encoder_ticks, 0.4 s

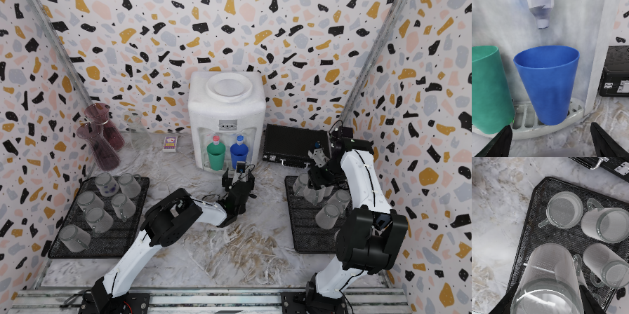R joints -9 96 89 -71 -7 -25, 345 -348 183, 24 7 -97, 26 -96 0, 59. L joints -52 142 84 48 -48 -6, 473 -77 72, 99 -4 -11, -5 -100 -2, 83. Camera -127 -31 872, 65 -3 -76, -1 -100 4
1945,3137,3058,1242,1970,1765,59,1462,3665,3007,2590,1498,1981,83

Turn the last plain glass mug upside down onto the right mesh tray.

1949,3143,2921,1400,1973,1768,44,1483,3692,3077,2551,1520,1986,83
